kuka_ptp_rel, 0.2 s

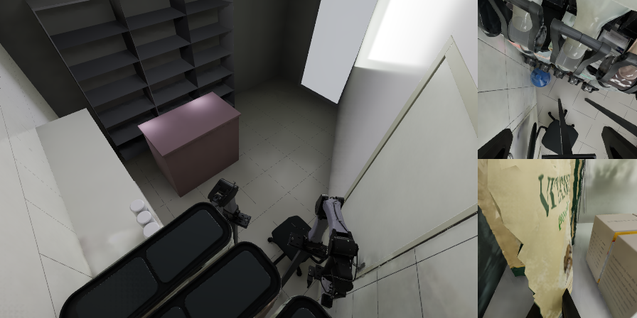R joints -9 94 26 60 21 2, 400 -350 353, 86 -49 -16, -50 -87 0, 15. L joints 13 78 98 -84 7 11, 278 273 514, 44 -2 -90, -1 -100 1, 92. Camera 554 42 1526, -59 -25 -77, -39 92 0

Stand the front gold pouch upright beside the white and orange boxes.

R: PTP_REL {A1 0.04, A2 -0.01, A3 0.08, A4 -0.09, A5 0.04, A6 0.01}
R: GRIP(11.4)
